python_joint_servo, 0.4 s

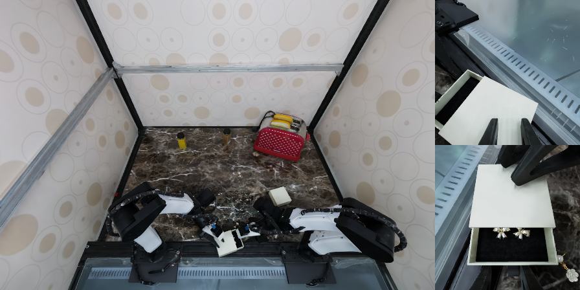R joints 53 76 14 3 -37 -44, 54 -57 19, -25 70 -67, 95 31 -3, 32. L joints -48 91 30 -23 59 83, 34 49 50, -60 -62 -50, -72 69 1, 25. Camera -136 54 870, 64 0 -76, 0 -100 0
right.servo_j([0.934, 1.325, 0.240, 0.056, -0.652, -0.763])
right.gripper.move(0.032)
left.servo_j([-0.836, 1.585, 0.522, -0.401, 1.024, 1.441])
left.gripper.move(0.025)

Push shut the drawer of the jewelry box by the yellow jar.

right.servo_j([1.047, 1.384, 0.276, 0.174, -0.559, -0.636])
left.servo_j([-0.836, 1.591, 0.526, -0.408, 0.987, 1.449])
left.gripper.move(0.024)
